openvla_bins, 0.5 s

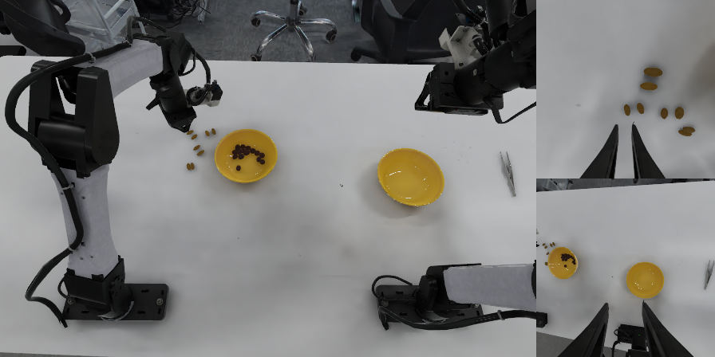R 280 -125 556, -13 9 99, 99 2 13, 40. L -216 -135 837, 0 43 90, 49 79 -38, 15. Camera 715, -1 -46 -89

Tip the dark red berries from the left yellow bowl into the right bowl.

87 134 155 112 116 131 111 127 120 101 147 135 117 43
